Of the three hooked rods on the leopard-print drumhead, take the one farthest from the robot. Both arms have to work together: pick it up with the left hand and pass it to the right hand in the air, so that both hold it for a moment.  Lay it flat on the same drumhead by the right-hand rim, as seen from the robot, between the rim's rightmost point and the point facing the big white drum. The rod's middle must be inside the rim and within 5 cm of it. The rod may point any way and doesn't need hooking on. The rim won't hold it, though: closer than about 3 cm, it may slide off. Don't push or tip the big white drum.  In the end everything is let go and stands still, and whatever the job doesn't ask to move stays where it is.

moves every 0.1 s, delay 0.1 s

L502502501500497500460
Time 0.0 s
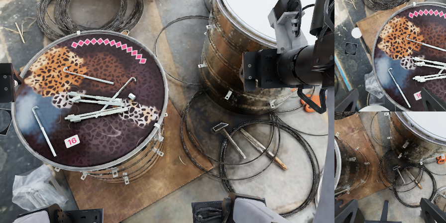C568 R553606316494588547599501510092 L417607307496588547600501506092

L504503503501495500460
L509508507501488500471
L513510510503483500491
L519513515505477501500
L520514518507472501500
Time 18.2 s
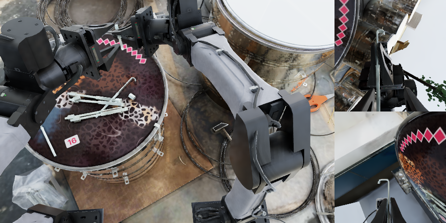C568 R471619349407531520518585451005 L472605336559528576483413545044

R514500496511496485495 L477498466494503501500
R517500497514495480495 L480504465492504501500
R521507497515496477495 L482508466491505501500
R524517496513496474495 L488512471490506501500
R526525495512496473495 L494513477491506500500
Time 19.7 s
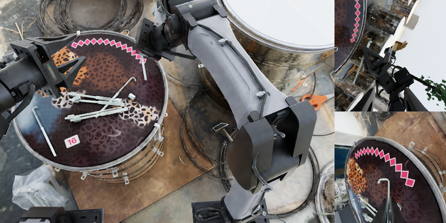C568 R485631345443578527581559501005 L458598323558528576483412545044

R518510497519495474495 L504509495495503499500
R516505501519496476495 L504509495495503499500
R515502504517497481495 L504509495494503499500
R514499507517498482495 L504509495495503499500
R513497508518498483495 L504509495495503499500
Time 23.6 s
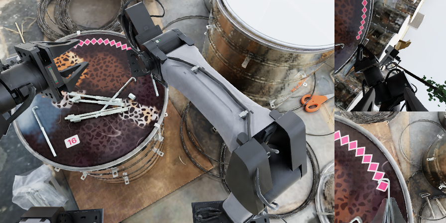C568 R490640343486584552596499528005 L459600321560531573484415549044

R499512501
R499511501
R499511501
R499511501
R499510501
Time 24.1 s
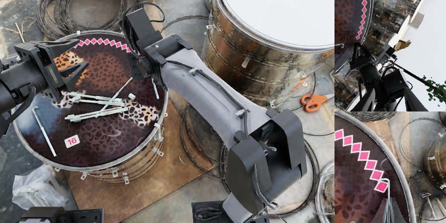C568 R490643343486584552596499528005 L459600321560531573484414549044

R499511501
R499512501
R500500500500500500495
R500500500500500500495
hold
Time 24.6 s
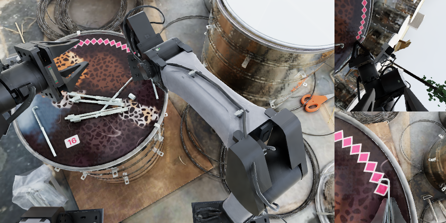C568 R489644344485583554596500527005 L459600321560531573484414549044

hold
R500501499499500500514
hold
hold
R500501499499500500491
R500501499499500500491
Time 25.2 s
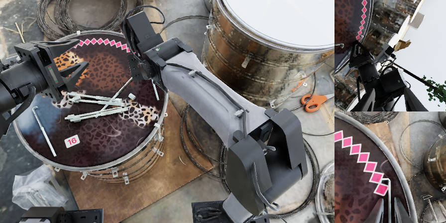C568 R489644344485583554596500527015 L459600321560531573484414549044

R500501499499500500495
hold
hold
hold
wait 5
R500501499499500500520
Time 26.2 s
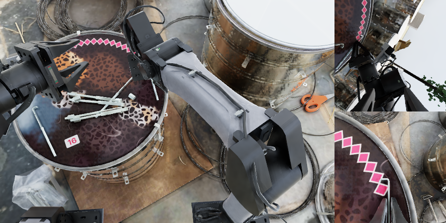C568 R489644344485583554596500527007 L459600321560531573484414549044

R500500500500500500520
R500500499500500500511
hold
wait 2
R500490499
R500480500
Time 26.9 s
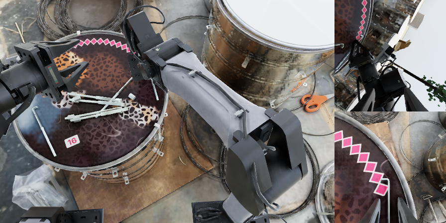C568 R489644344485583554596500527026 L459600321560531573484414549044

R501461495
R502447491
R505450484
R508458479
R509476482497501498500
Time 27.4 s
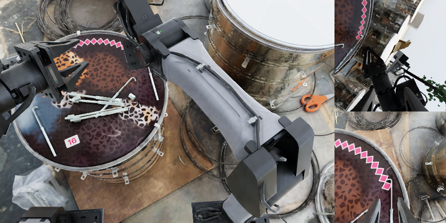C568 R488629343483581556596500529026 L459600321560531573484414549044

R508490488497501498500
R507499493497502498500
R505500496
R503499498
R502497500
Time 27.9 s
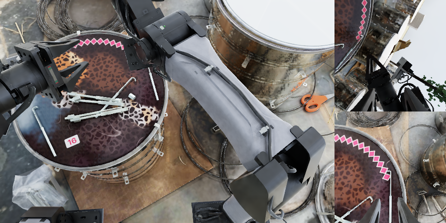C568 R490625339484583553596499529026 L459600321560531573484414549044

R502497500
R502497501
R501496501
R501496501
R501496501
R501496501
R501496501
R501497501
R501499501
hold
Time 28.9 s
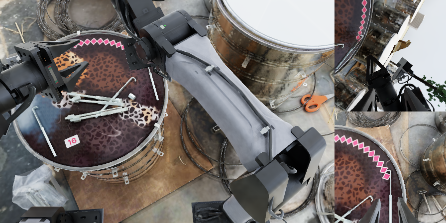C568 R490624339484583553596500528026 L459600321560531573484414549044

hold
hold
hold
hold
hold
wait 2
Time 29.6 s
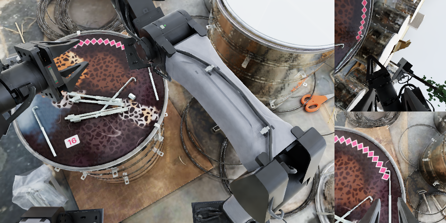C568 R490624339485583553596500528026 L459600321560531573484414549044

hold
hold
hold
hold
hold
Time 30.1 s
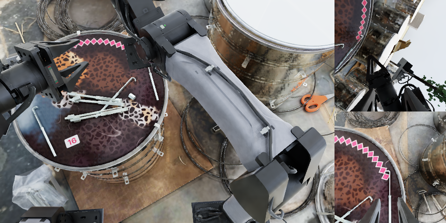C568 R490624339485583554596499527026 L459600321560531573484414549044

hold
hold
hold
hold
hold
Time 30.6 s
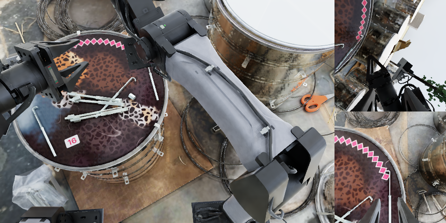C568 R490624339485583554596499527026 L459600321560531573484414549044

done
